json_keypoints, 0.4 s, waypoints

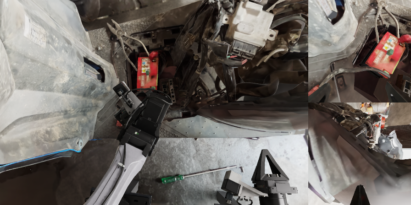R 221 -174 215, 97 10 -20, 21 -7 98, 0. L 345 191 84, 55 38 -74, 65 -76 10, 87. Camera 229 69 785, 17 8 -98, 11 -99 -6
{"right": {"points": [104.4, -187.0, 239.2, 219.1, -173.8, 205.1, 223.4, -175.1, 224.6]}, "left": {"points": [278.3, 145.9, 173.3, 379.3, 150.6, 89.4, 310.2, 231.8, 79.1]}}

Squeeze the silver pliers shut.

{"right": {"points": [104.3, -187.0, 239.3, 219.1, -173.8, 205.4, 223.3, -175.1, 224.9]}, "left": {"points": [434.2, 197.7, 187.1, 529.8, 207.7, 97.4, 457.5, 287.2, 93.6]}}
